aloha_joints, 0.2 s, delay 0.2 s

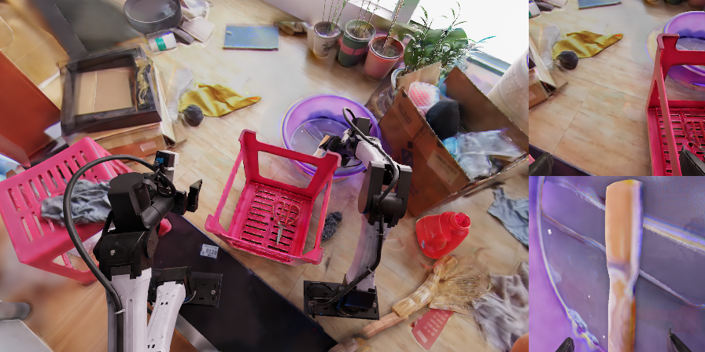R joints -4 137 99 -29 -23 31, 536 -212 88, 39 37 -84, -40 -76 -52, 63. L joints 10 42 56 -49 18 12, 244 230 383, 82 -17 -54, -20 -98 1, 91. Camera -25 16 1001, 43 1 -90, 7 -100 2
[0.167, 0.733, 0.982, -0.861, 0.315, 0.206, 0.99, -0.078, 2.392, 1.721, -0.509, -0.403, 0.541, 0.69]

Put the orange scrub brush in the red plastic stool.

[0.167, 0.733, 0.982, -0.861, 0.315, 0.206, 1.00, -0.049, 2.507, 1.782, -0.455, -0.389, 0.564, 0.69]
